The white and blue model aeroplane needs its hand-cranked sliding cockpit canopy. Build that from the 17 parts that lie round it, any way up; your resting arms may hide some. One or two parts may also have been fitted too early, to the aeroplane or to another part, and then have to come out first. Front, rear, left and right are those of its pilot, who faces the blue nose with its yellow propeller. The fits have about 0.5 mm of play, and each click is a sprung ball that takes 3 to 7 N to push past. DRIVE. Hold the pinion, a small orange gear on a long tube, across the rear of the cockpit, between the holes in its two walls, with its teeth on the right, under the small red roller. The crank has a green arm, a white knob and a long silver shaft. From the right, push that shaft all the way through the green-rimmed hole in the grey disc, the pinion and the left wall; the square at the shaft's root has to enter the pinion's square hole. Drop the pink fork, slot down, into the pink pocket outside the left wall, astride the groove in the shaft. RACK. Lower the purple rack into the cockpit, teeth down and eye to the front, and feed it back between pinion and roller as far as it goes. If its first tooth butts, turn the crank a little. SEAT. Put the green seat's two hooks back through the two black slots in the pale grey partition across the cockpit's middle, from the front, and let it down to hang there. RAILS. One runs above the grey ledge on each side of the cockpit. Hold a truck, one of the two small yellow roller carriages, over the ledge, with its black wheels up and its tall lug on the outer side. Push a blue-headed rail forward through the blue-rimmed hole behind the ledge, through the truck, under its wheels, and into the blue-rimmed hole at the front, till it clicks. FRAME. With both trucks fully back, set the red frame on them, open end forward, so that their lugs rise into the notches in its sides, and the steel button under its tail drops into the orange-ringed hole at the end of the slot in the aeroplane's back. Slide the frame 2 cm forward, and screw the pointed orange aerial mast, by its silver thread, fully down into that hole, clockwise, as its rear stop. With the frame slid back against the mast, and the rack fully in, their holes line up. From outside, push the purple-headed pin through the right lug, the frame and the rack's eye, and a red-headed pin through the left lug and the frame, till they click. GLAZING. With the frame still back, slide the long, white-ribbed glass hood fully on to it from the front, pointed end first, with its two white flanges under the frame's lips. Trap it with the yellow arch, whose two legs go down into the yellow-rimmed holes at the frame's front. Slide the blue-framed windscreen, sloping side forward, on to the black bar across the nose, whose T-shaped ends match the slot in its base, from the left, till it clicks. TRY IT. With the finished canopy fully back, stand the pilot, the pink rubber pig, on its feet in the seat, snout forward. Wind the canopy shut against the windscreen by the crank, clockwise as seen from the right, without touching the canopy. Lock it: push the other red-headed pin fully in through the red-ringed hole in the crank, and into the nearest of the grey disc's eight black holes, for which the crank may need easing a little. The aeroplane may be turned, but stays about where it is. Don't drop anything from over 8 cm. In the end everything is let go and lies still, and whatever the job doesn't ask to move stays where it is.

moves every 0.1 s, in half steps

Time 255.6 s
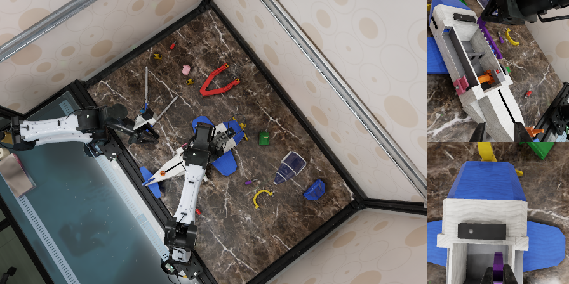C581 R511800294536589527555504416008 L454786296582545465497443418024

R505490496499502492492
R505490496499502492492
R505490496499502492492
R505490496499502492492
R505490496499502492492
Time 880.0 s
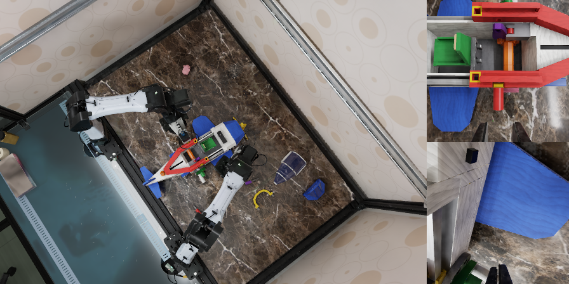C581 R514816272467594513572534439002 L476797304526586457414500448022

R505484503
R503494500
hold
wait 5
R510504493500506493507 L503494502498492506495
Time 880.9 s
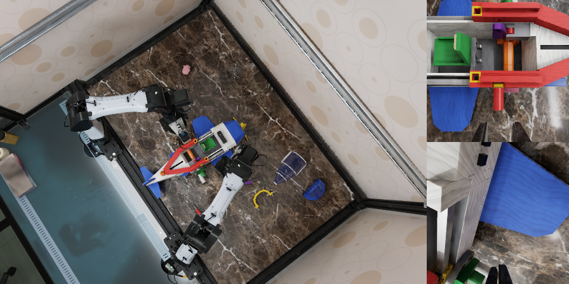C581 R514814272469594515572534440003 L476797304526586457414500448021

R519506484500512486507 L508488506496484512495
R538508468501526471511 L519472508494468523489
R555510458502538460508 L530454514492454529492
R578512450502552445516 L530446517492440539494
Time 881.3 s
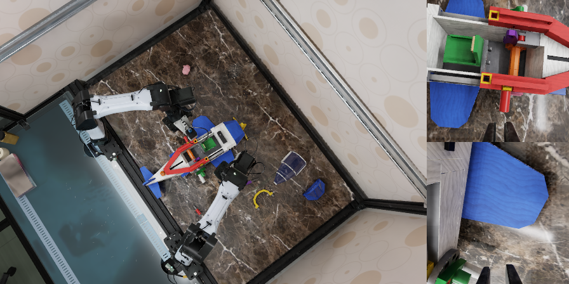C581 R517815266482597517570525433017 L480794305524587456423490437007

R596514448505562435512 L522450518492432549500
R608514449507568429517 L513474519492426556500
R613514448508570427511 L510492520494422560500
R609524468508560437506 L510538520496420561500
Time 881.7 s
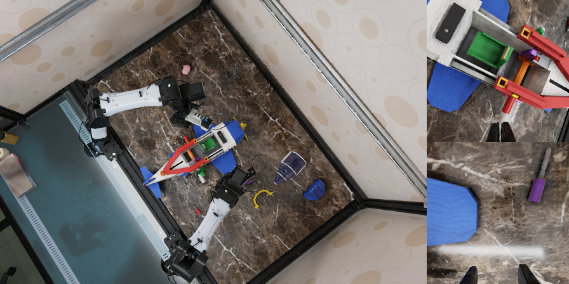C581 R527817255516597518555506416036 L486790308518589458453470417003

R599536485509548450500 L516570522498420560500
R579536503507532466500 L515608523501420557500
R559534508506522477500 L521626522504422552500
R540532509504514488500 L519636521509424546500
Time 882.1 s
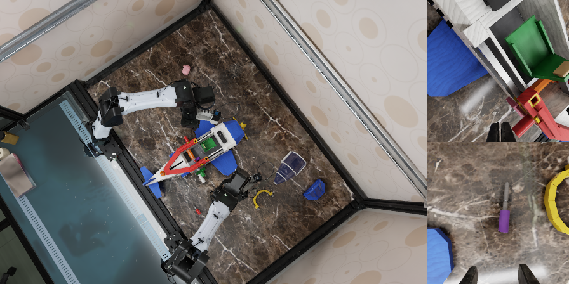C581 R536820254534592518544501410036 L487807311506591459498459409003

R526532504500510493500 L518640520512426541500
R520530500499508494500 L516616516513444527500
R515528496498508496500 L518590513514462515500
R512526494497508498500 L521558512512480504500
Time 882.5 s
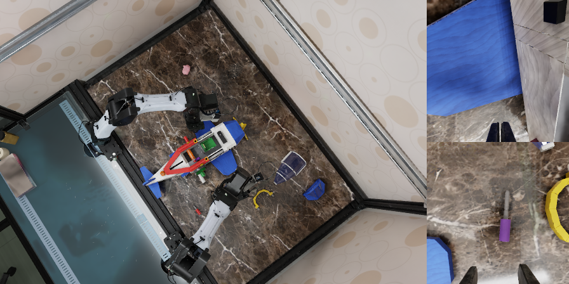C581 R537821255536591519543502410036 L487825312501592461529462412003

R512526494496508499500 L520542510511490498500
R512526494496508499500 L511532508511496498500
R510526493496508499500 L505526506510498500500
R512524494497508498500 L505518506510500500500
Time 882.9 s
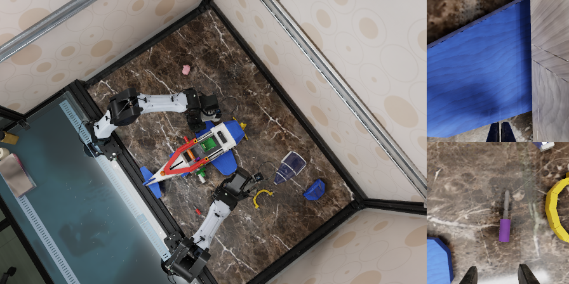C581 R537821255536591519543502410036 L489829312503592462532463413003

R512524494498508499500 L504514505509500501500
R511524495498508499500 L501512506510502503500
R509524494497508500500 L499510504509502504500
R507524493496508499500 L499510504509502504500
